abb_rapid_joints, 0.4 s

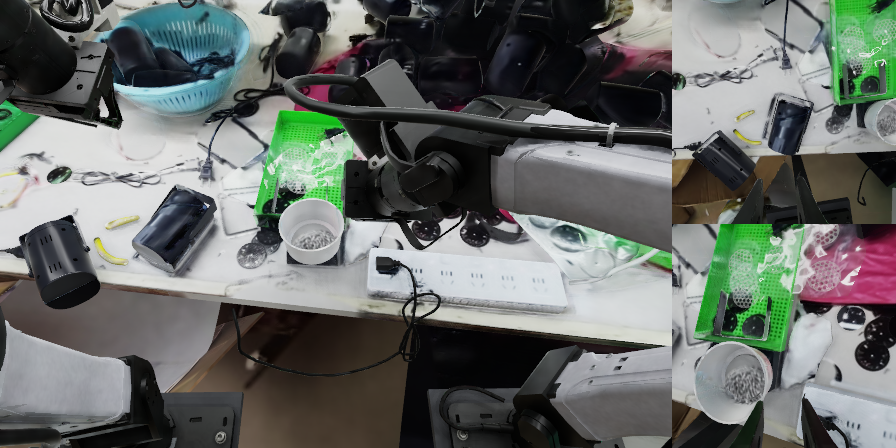R joints 43 74 52 -37 13 38, 258 -37 134, 53 19 -83, 8 -98 -18, 25. L joints 11 80 91 -82 8 20, 282 262 254, 35 -6 -94, -18 -98 0, 21. Camera -91 9 565, 59 -1 -81, -1 -100 0
T_ROB_R: MoveAbsJ [43.4,73.5,52.2,-37.4,13.4,38.3], vmax, fine, tool0;
T_ROB_R: g_MoveTo 25.2;
T_ROB_L: MoveAbsJ [10.7,79.8,90.6,-81.7,7.7,19.8], vmax, fine, tool0;
T_ROB_L: g_MoveTo 21.4;

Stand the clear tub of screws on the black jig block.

T_ROB_R: MoveAbsJ [41.6,69.7,56.2,-41.7,11.9,36.2], vmax, fine, tool0;
T_ROB_R: g_MoveTo 25.7;
T_ROB_L: g_MoveTo 21.9;
